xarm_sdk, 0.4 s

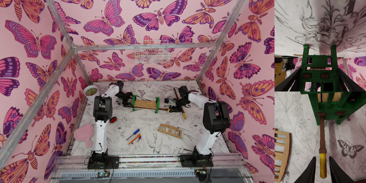R 358 -198 60, 6 46 -89, 99 -17 -2, 33. L 432 110 65, -10 -71 -70, 99 -14 0, 80. Camera -125 71 887, 64 0 -77, -2 -100 -2
right.set_servo_cartesian([358.3, -197.7, 60.3, -178.8, -27.4, 79.6])
right.set_gripper_position(300)
left.set_servo_cartesian([431.6, 110.0, 64.8, -179.7, 45.5, 82.0])
left.set_gripper_position(733)

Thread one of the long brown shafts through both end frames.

right.set_servo_cartesian([356.6, -212.2, 57.3, -178.8, -28.8, 79.6])
right.set_gripper_position(309)
left.set_servo_cartesian([433.2, 111.0, 66.2, -180.1, 45.7, 81.5])
left.set_gripper_position(361)
